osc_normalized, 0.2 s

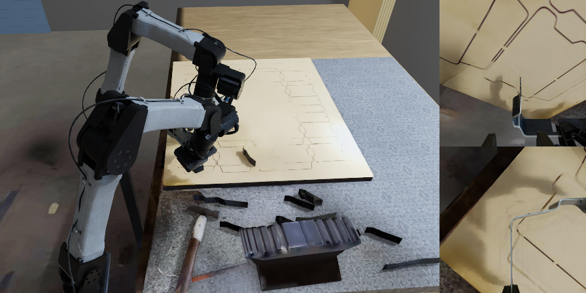R 254 9 70, -26 37 -89, 81 58 1, 2. L 281 104 111, -28 -15 -95, 53 -84 -2, 32. Camera 239 -693 759, 11 74 -67, 99 -15 0

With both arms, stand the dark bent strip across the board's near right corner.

[-0.001, 0.000, -0.004, -0.003, 0.004, 0.002, 1.00, 0.003, -0.002, 0.002, 0.000, 0.000, 0.000, 0.30]
